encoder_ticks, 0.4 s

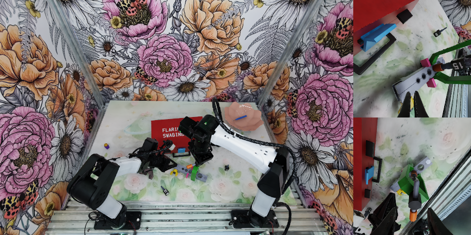R joints 51 103 100 -87 0 115, 207 -51 191, 0 2 -100, -91 -42 -1, 45. L joints -27 90 33 5 43 -5, 240 55 64, 10 -81 -58, -65 -49 58, 5. Camera -137 54 881, 65 -1 -76, -1 -100 1
2626,3218,3189,1062,2043,3357,45,1746,3069,2425,2107,2535,1991,5

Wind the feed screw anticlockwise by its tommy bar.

2630,3219,3186,1058,2047,3360,44,1746,3070,2425,2107,2535,1991,3
